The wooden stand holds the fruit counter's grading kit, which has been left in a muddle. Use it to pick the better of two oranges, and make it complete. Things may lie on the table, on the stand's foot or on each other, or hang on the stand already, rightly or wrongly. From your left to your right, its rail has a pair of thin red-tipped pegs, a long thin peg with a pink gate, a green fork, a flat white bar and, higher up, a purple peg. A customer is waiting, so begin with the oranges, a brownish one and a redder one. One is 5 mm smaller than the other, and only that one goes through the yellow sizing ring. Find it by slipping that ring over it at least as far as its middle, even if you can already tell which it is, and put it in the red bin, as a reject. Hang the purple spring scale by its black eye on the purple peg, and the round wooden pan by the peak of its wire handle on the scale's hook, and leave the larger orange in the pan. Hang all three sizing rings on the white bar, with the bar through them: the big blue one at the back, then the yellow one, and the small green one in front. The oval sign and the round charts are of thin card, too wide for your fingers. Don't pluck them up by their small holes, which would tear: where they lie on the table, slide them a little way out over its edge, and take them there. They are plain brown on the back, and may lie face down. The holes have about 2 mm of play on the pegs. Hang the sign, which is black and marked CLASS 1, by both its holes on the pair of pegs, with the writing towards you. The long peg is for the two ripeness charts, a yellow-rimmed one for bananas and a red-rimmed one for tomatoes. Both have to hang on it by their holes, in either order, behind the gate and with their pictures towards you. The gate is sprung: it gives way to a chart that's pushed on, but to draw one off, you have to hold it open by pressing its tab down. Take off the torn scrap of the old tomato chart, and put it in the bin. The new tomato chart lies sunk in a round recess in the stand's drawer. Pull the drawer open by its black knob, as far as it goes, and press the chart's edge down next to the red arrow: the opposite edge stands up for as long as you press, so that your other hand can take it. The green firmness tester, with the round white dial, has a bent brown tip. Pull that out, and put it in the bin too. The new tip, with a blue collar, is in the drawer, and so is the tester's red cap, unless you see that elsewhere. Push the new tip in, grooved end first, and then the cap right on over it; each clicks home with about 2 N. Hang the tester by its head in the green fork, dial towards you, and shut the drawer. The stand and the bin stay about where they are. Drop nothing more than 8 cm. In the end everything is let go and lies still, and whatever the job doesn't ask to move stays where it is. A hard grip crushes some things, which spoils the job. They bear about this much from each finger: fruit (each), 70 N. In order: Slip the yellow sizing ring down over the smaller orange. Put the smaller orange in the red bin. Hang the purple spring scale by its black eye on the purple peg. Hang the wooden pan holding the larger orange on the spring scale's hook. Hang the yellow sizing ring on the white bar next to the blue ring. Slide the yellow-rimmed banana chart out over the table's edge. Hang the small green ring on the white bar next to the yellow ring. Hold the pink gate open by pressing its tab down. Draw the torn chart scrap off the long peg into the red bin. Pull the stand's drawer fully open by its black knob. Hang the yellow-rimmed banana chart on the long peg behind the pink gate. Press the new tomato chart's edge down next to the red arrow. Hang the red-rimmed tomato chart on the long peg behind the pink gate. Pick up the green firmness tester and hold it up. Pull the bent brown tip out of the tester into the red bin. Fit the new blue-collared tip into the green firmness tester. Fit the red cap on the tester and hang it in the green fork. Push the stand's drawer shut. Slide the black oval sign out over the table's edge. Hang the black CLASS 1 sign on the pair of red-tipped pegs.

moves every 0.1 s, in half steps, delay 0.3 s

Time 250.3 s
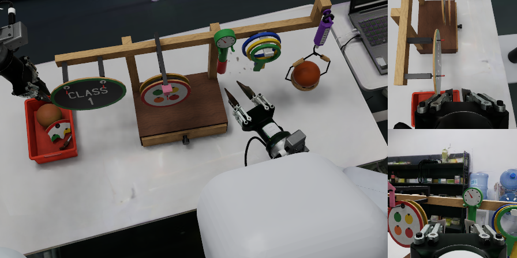C564 R523758408445502584584500555036e642728307 L416747392529596504518499402017e405657301

hold
hold
hold
hold
